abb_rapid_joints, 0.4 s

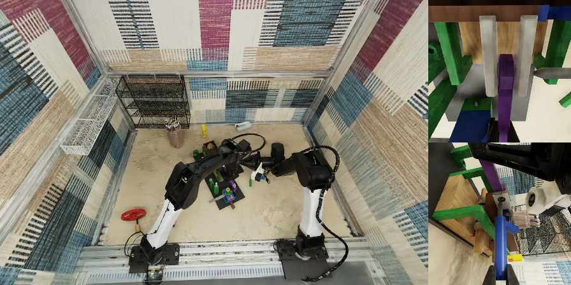R joints 6 124 55 43 -77 -105, 394 -100 85, 10 99 -10, 19 8 98, 11. L joints -48 130 117 -77 3 -71, 297 -27 86, -4 -3 -100, 39 -92 1, 7. Camera -111 61 889, 62 -2 -78, -3 -100 0
T_ROB_R: MoveAbsJ [6.2,123.7,55.2,43.3,-77.0,-105.1], vmax, fine, tool0;
T_ROB_R: g_MoveTo 11.0;
T_ROB_L: MoveAbsJ [-47.8,130.4,117.4,-76.8,2.6,-70.6], vmax, fine, tool0;
T_ROB_L: g_MoveTo 7.4;

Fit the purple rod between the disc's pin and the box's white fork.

T_ROB_R: MoveAbsJ [7.5,123.8,54.5,45.3,-75.8,-103.7], vmax, fine, tool0;
T_ROB_R: g_MoveTo 0.0;
T_ROB_L: g_MoveTo 0.0;
